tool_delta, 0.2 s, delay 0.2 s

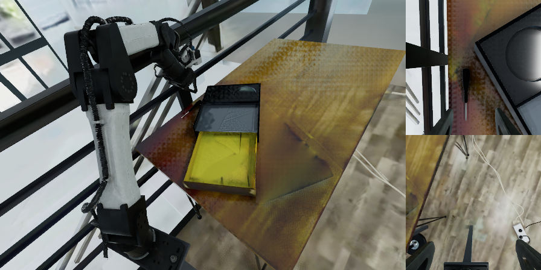R 475 163 105, 17 88 43, 92 1 -38, 94. L -123 367 620, 28 92 27, 72 -2 -69, 48. Camera 473, -14 70 70, 98 20 0

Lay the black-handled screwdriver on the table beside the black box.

done
